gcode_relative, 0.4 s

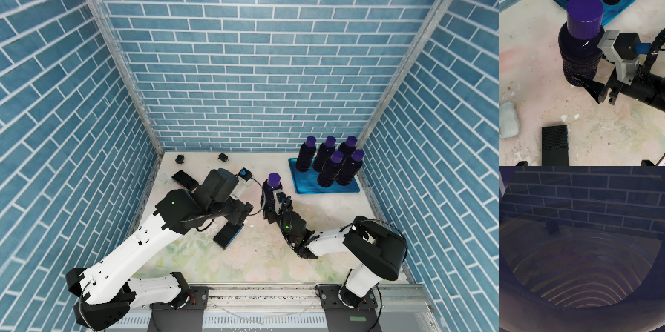R 332 -40 140, 93 33 -15, 34 -94 1, 73. L 213 82 320, 51 -48 -72, -67 -75 2, 72. Camera -115 70 882, 65 -2 -76, -1 -100 2

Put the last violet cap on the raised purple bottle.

T1 G91 G1 X35.8 Y-43.9 Z1.8 A0.0 B-0.4 C-10.1 S34.6
T2 G91 G1 X-8.2 Y6.5 Z0.8 A0.1 B-0.2 C0.1 S72.1
